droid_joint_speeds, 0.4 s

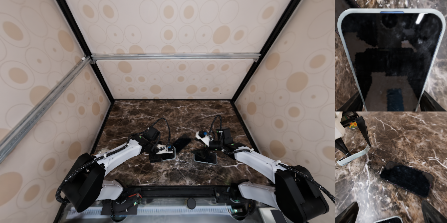R joints 14 74 30 -6 -47 -32, 245 -116 104, 24 82 -52, 92 -36 -15, 91. L joints -35 83 45 -35 20 53, 205 96 64, 4 -45 -89, -100 0 -5, 74. Camera -60 61 798, 64 -1 -77, -1 -100 1

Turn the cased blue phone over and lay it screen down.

[0.09, 0.86, 0.19, 1.93, -0.61, 0.80, 0.00, 0.30, 0.35, -0.50, 1.76, 1.04, -0.98, 0.65]
